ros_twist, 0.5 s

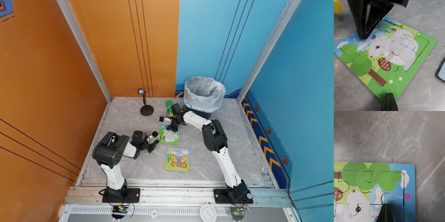R 430 51 19, 5 53 -85, 100 -10 -1, 0. L 326 122 17, 49 -71 -51, -83 -56 -2, 0. Camera -122 48 897, 64 1 -77, 1 -100 -1

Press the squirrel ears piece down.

right_twist: {linear: {x: 0.005, y: 0.004, z: 0.025}, angular: {x: 0.04, y: -0.03, z: 0.00}}
right_gripper: {position: 0.000}
left_twist: {linear: {x: 0.000, y: 0.000, z: 0.000}, angular: {x: 0.00, y: 0.00, z: 0.00}}
left_gripper: {position: 0.000}
